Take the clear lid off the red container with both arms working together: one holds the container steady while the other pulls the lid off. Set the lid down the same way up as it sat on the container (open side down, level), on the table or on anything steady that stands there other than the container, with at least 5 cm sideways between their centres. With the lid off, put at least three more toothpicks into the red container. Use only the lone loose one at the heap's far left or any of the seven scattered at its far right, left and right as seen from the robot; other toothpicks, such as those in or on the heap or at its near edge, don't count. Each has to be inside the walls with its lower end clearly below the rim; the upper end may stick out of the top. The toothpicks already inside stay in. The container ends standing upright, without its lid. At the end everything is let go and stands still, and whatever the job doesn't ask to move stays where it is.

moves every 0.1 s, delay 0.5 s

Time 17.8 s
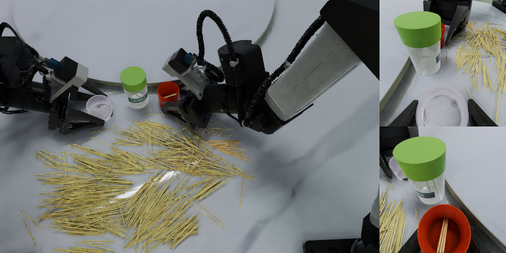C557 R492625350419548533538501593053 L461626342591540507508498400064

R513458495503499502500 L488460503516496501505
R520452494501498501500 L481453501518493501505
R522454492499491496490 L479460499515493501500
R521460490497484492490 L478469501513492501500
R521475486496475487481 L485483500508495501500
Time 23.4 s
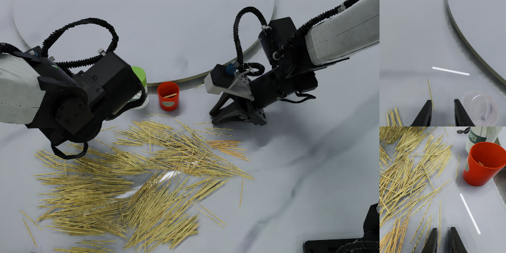C557 R515627339423562488485500599017 L444617335451570552571497570027

R503505498499501497500 L492497497501499509500
R504505498499501497500 L493496497501500509500
R504505498499501497500 L493497497501500509500
R503505498499501497500 L493497497501500509500
R503505497499501497500 L493496498501500509500
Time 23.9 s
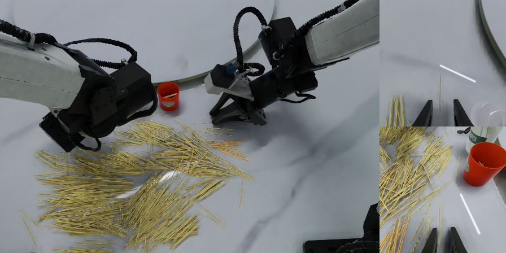C557 R515627339423562488485500599017 L442620332443570543558498581026

R503505498499501497500 L494494500501501507500
R504505498499501497500 L495494501502501505500
R504505498499501497500 L497496501501501503500
R503505498499501497500 L499498501
R503505497499501497500
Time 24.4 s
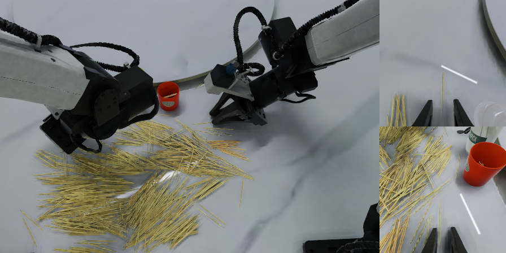C557 R515627339423562488485500599017 L441621331440568542558501582026

R503505498499501497500
R504505498499501497500
R504505498499501497500
R503505498499501497483 L501504500
R503506497499501497483 L501507500
